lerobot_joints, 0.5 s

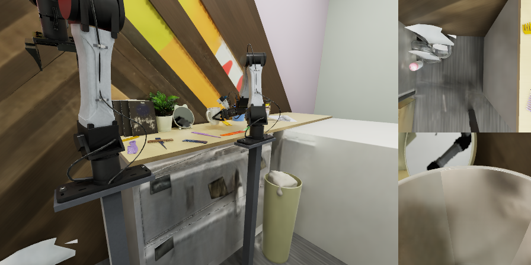R joints -38 107 40 22 -67 -45, 370 -400 79, 78 56 -28, 59 -81 5, 80. L joints 13 77 97 -84 6 12, 273 358 309, 44 0 -90, 0 -100 0, 92. Camera -448 375 230, 77 -60 -22, -62 -79 -1
{"right_j1.pos": -37.6, "right_j2.pos": 107.4, "right_j3.pos": 40.1, "right_j4.pos": 22.1, "right_j5.pos": -66.8, "right_j6.pos": -45.5, "right_grip.pos": 87, "left_j1.pos": 13.5, "left_j2.pos": 77.2, "left_j3.pos": 97.2, "left_j4.pos": -84.2, "left_j5.pos": 6.0, "left_j6.pos": 12.0, "left_grip.pos": 100}

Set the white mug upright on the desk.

{"right_j1.pos": -38.7, "right_j2.pos": 107.0, "right_j3.pos": 39.0, "right_j4.pos": 21.7, "right_j5.pos": -72.4, "right_j6.pos": -44.2, "right_grip.pos": 43, "left_j1.pos": 13.5, "left_j2.pos": 77.2, "left_j3.pos": 97.2, "left_j4.pos": -84.2, "left_j5.pos": 6.0, "left_j6.pos": 12.0, "left_grip.pos": 100}
